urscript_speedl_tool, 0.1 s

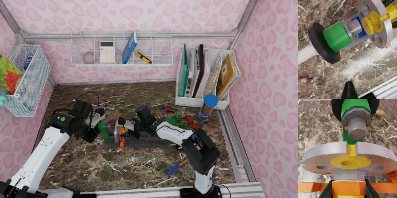R -138 862 389, -83 55 3, 3 -1 100, 42. L -258 772 334, 13 96 23, 85 0 -52, 0. Camera 979, 0 82 57, 100 0 0

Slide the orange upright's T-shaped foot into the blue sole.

speedl(in_tool([0.004, 0.014, 0.001, -0.03, 0.01, -0.01]), a=5) # right
rq_move(255) # right
speedl(in_tool([0.000, 0.000, 0.000, 0.00, 0.00, 0.00]), a=5) # left
rq_move(255) # left
